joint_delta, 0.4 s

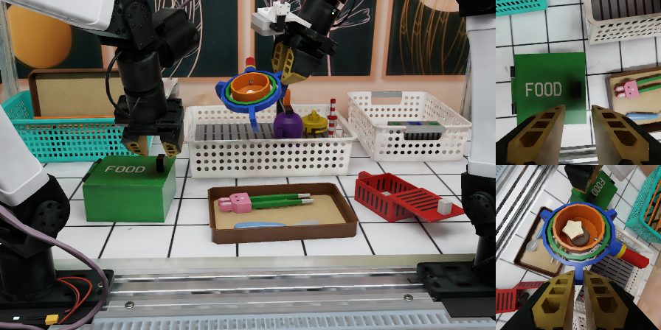R joints 34 100 101 -75 -23 -85, 280 -45 221, 0 47 -89, 85 47 24, 9. L joints -41 69 48 -48 -14 -32, 225 164 114, 43 -4 -90, -11 -99 0, 31. Camera -572 51 403, 93 -4 -37, -4 -100 0

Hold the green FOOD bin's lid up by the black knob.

R500502498497489501491 L496481485531473495501
